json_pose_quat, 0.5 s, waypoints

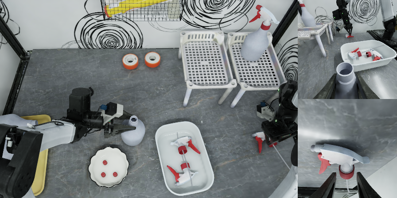R 290 -461 38, -26 -9 -96, 26 -97 2, 40. L 326 48 129, -1 -98 -17, -100 2 -3, 35. Camera 6 1 845, 50 -1 -87, -2 -100 0
{"right": {"position": [0.290, -0.461, 0.038], "rotation": [0.029, 0.982, 0.126, -0.139], "gripper": 0.040}, "left": {"position": [0.326, 0.048, 0.129], "rotation": [0.449, 0.529, -0.554, 0.460], "gripper": 0.035}}

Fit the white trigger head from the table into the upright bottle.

{"right": {"position": [0.290, -0.461, 0.024], "rotation": [0.019, 0.981, 0.131, -0.145], "gripper": 0.042}, "left": {"position": [0.327, 0.049, 0.125], "rotation": [0.447, 0.543, -0.549, 0.452], "gripper": 0.028}}
